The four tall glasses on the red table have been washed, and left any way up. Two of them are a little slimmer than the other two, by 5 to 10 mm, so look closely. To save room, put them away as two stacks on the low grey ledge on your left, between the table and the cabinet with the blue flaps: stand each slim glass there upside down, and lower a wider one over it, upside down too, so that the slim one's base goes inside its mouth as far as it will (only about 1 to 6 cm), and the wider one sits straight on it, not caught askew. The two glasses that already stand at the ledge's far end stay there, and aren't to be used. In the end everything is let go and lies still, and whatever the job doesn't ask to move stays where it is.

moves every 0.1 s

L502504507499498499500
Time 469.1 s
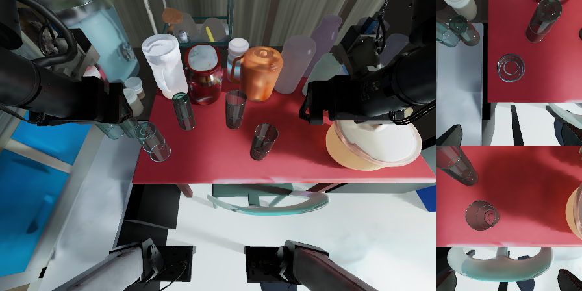C560 R554562305498589546600502500093 L445562306501589545600499500092

L505507513499497498500
L513517531498497498500
L521524546498498499500
L528534556497499500500
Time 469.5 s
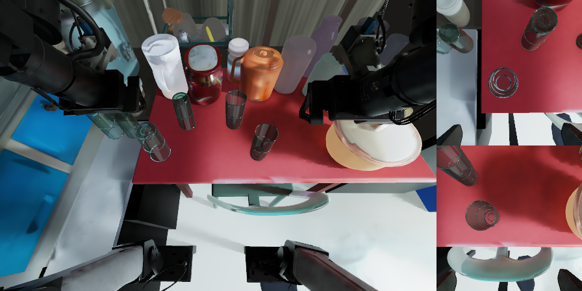C560 R554562305498589546600502500093 L449567318503590544600497500092

L531538560498498501500
L533540561501497502500
L534541560502497503500
L532543552502498502500
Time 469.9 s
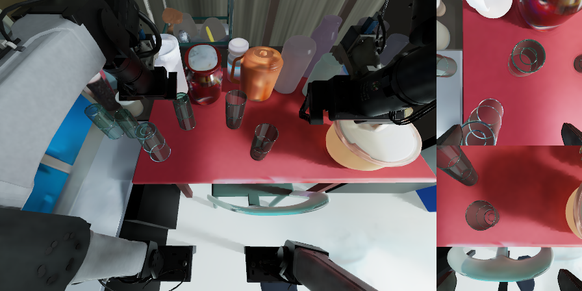C560 R554562305498589546600502500093 L461581339502589546600499498092

L530544547503500502500
L519536531
L510530517
L503517507
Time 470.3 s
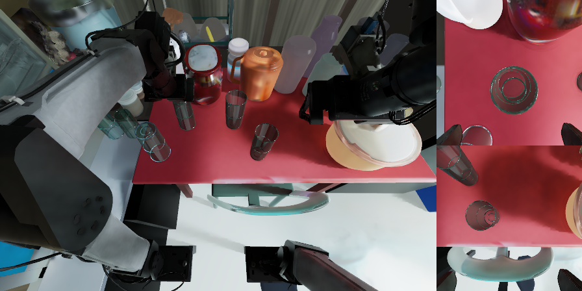C560 R554562305498589546600502500093 L467592349501588548600500497092

L502508504
L503504503
L503503503
L503504501
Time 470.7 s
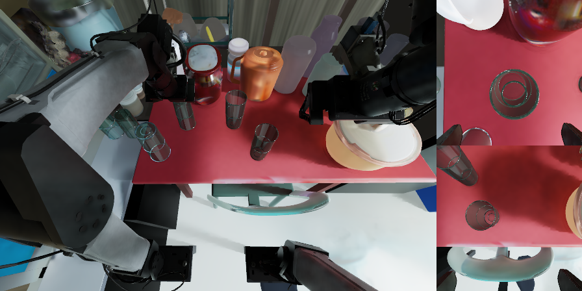C560 R554562305498589546600502500093 L467593350501588548600501498092

L502503500
hold
hold
hold
L501507505
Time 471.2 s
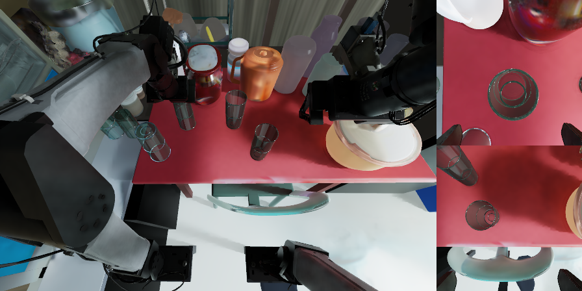C560 R554562305498589546600502500093 L468594350500588548600501498092

L501515509
L501530514
L501540516
L500540514
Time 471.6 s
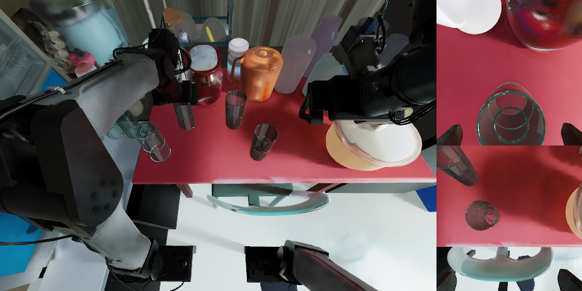C560 R554562305498589546600502500093 L468604356500587549600501498092

L499536510
L498523507
L498515505
L498507503
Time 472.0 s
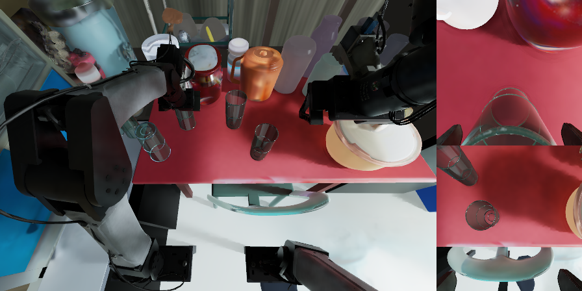C560 R554562305498589546600502500093 L469612359500588548600501498092

L497503501
L497501500
L497500500
L497500500
L497500500
L497500500
L498500500
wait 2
R498505501500501500500 L500499500500501500460
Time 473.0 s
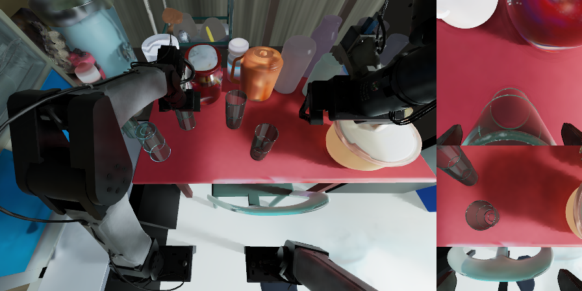C560 R554562304498589546600502501093 L469613359500588548600501498082

R496511503499503500500 L500499500500501500460
R488523507500501499500 L500499500500501500460
R481531510 L500499500500501500460
R474541509502498498500 L500499500500500499460
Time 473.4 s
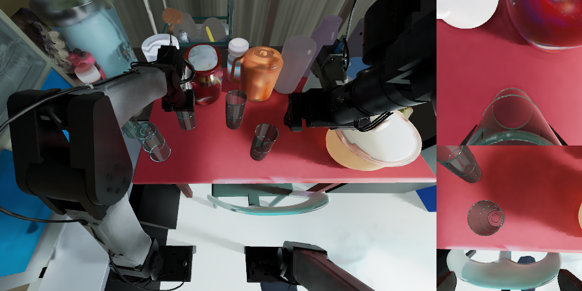C560 R550571307496590544600503503093 L469613359500588548600501498055

R471544510503497498500 L500499500500500499460
R472544509504496498500 L500496500
R475542510504496498500 L499492500
R486531507504498499500 L500480500
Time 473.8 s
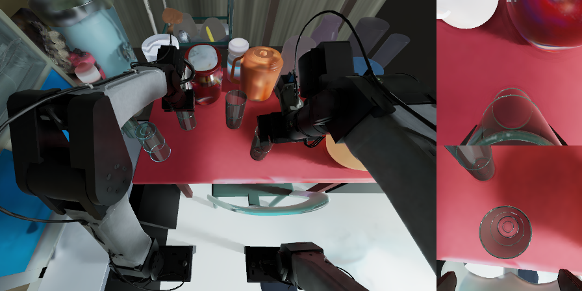C560 R538590312493589546599501512093 L469613358500588547600501498055

R495520506 L501467500500502500490
R500506504503502499500 L481457498502498499490
R501499503 L461448499506494499490
R501496502 L437453491507488500490
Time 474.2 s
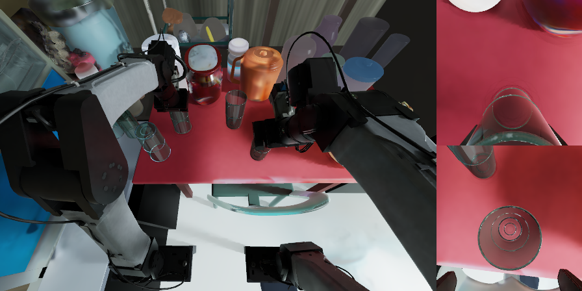C560 R537594312494588546599501512093 L461610354499592539600501501055

R501496502 L426453486509485500490
R501495502 L424461478509484501490
R501495502 L426477469506483501490
R500495502 L430490465505483500490
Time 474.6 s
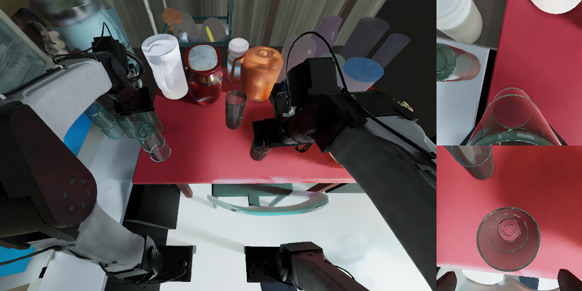C560 R537594313494588547599500511093 L434605346489591541598502522055

R500496501 L432494464505483500490
R500497501 L435496462506482501490
L436498462507482502490
L446507466506484502490
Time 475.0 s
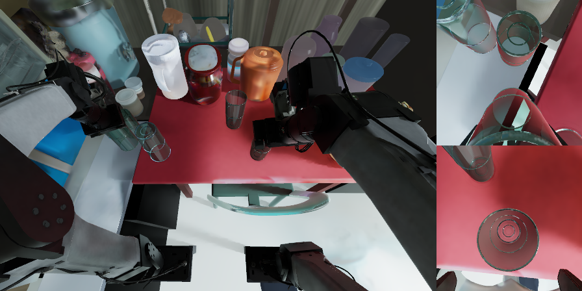C560 R538593313495587548599500510093 L410610332480590539590501543055

L454516469506486502490
L476516482505492502490
L491512492504497501490
L499499501504500502490
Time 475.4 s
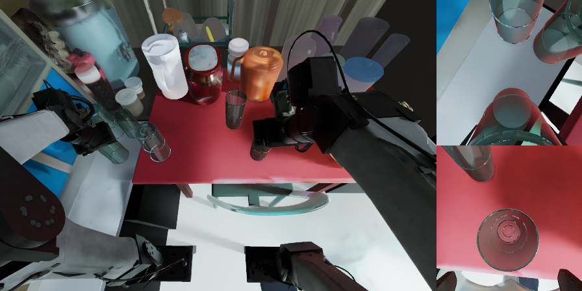C560 R538593313495587548599500510093 L401620325476589537585501552055

L500492505504501502490
L501490505504500501490
L500489505504500501490
L500489505504500501490
L500489505503500501490
L500490504503500501490
L499490503503500501490
L499490503503500501490
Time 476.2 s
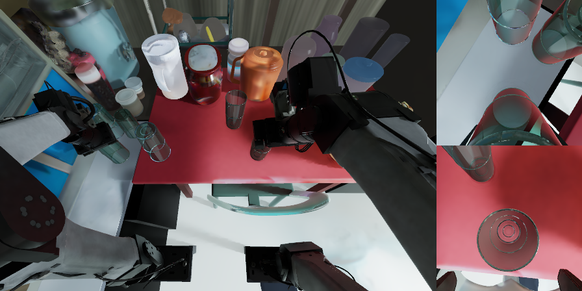C560 R538593313495587548599500510093 L401619325476589539586501552055

L499491503503500501490
L499493503
L499497502
L499498501
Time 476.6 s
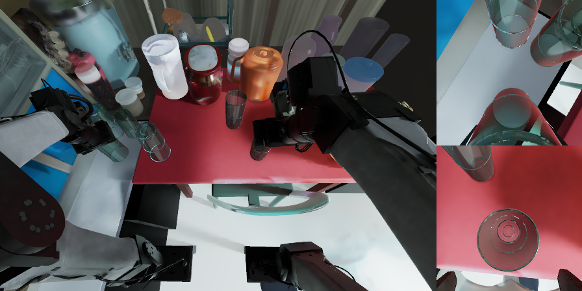C560 R538593313495587548599500510093 L401618326475588540586500552055

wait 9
R500506503 L500504500
R499512506 L500510500500500501490
R499526508 L501521497500500501490
R500542507495500500500 L504535492
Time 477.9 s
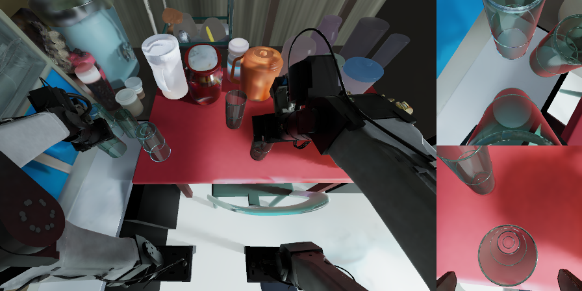C560 R537593318495584554599500510093 L399617329472584546586500552055

R500552506492500500500 L507542487495499498490
R500554504492500500500 L507542486493499497490
R500547502493500500500 L506538487493499497490
R500542499492500499500 L507537487492499497490
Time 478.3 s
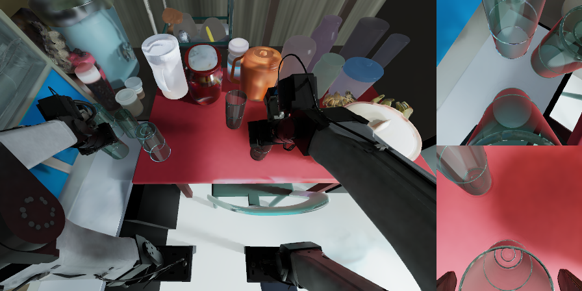C560 R537604322495584553599500510093 L400621328471583547586500552055

R501535497493500499500 L507533487492499496490
R500531496493500500500 L507530487492500496490
R500525493494500500500 L507528488493500497490
R500522492494500500500 L506527488493499497490
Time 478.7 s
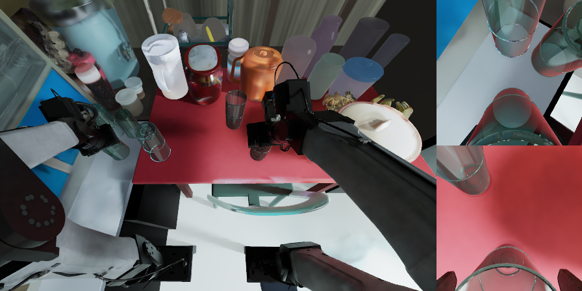C560 R537608324495585553599500511093 L400622328471584547586500552055

R501519491494500500500 L506527488493499497490
R501518491494500500500 L506527488493499497490
R501518492494500500500 L506523489494500497490
R501518492494500500500 L504513494496500498490
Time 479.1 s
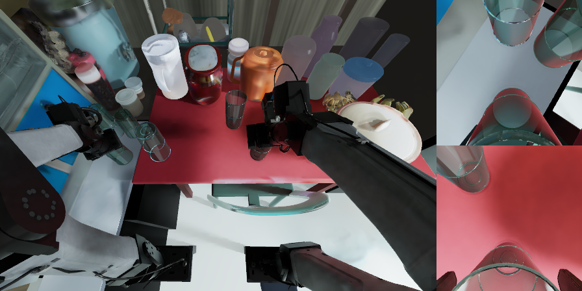C560 R537609323495585552599500511093 L401627326474586543586500552055

R501515493495500500500 L502507497
R501509495 L502506497
R501503498 L502506497
L502506497
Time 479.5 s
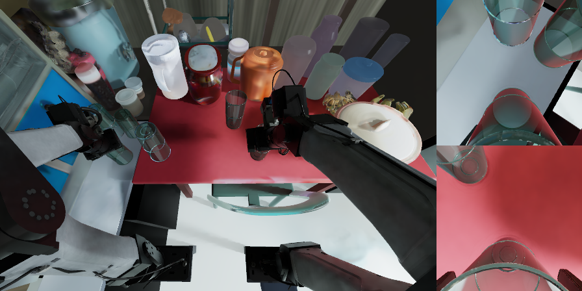C560 R537613321495587548599500511093 L401627326474586543586500552055

L502506497
L501506497
L501506497
L502505497
L501505497
L501505497
L501505497
L501505497
L501505497
R500500500500500500460 L501503498498500499538
R500500500500500500460 L501500499498500499538
R500500500500500500460 L500497500499500500530
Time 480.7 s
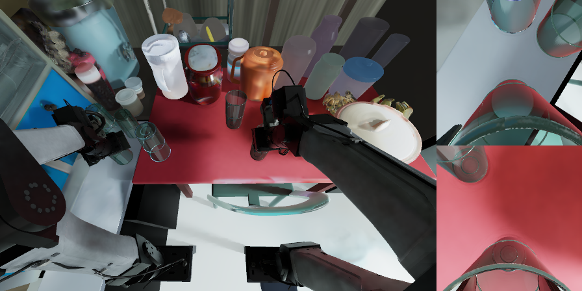C560 R537613321495587548599500511057 L402632324476589538586501552091

R500499500500500499460 L496484506504500503500
R500500500500500500460 L497476506505500503500
R500500500500500500460 L498470504505500503500
R501496500 L499458502506500504500
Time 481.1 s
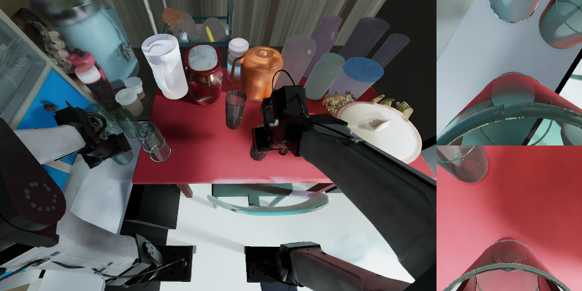C560 R537613321495587548599500511057 L404633321478591535586501552091

R500493500 L499444503508500505500
R494479500500504507490 L498432505510500506500
R487465501500508514490 L497428506511500506500
R477448502503515526490 L503424511514500502500
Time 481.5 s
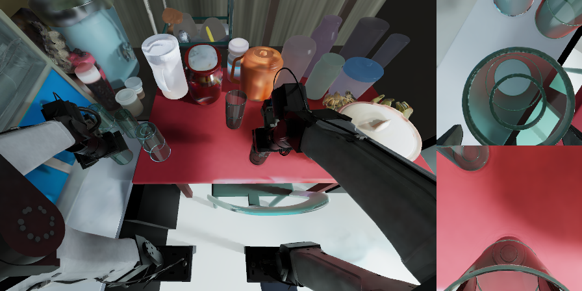C560 R535612317491591541600507506057 L406623317479592532586501552091

R470433506509521535490 L510423512517500498500
R466432505511525542490 L528420511520499487500
R464437501509525546490 L546417508522499477500
R463447496504523548490 L558420506523499469500
